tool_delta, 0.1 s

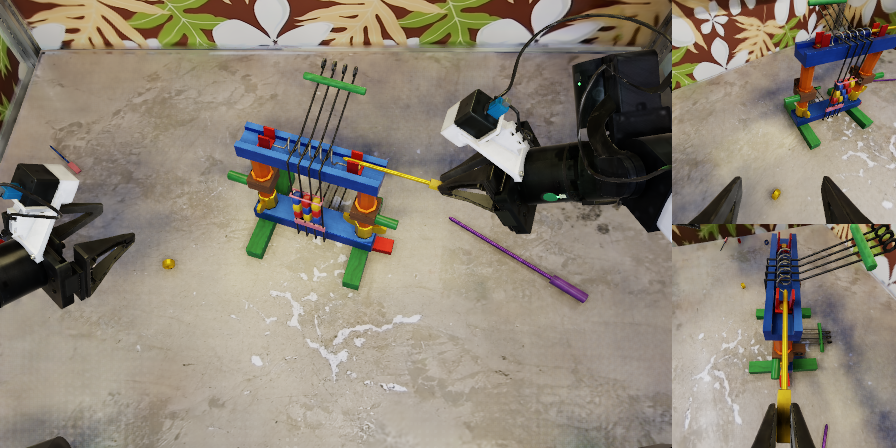R 124 508 323, -75 60 28, 34 0 94, 9. L -266 534 286, 60 42 68, 75 -1 -66, 57. Camera 720, -1 88 48, 100 1 0

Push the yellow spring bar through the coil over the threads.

R502499501500500500491 L500500500500500500501
